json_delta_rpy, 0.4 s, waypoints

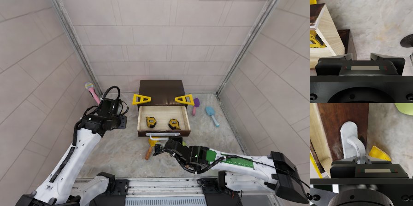R 217 -38 156, 75 22 -63, -64 -1 -77, 14. L 288 244 248, 54 -6 -84, 10 100 -1, 36. Camera -51 60 811, 64 -1 -77, -1 -100 0

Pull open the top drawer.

{"right": {"position": {"x": -14.8, "y": -1.3, "z": -1.9}, "rotation": {"roll": 1.0, "pitch": 1.1, "yaw": 0.7}, "grip": 0.00}, "left": {"position": {"x": 0.1, "y": -0.1, "z": 0.1}, "grip": 0.40}}
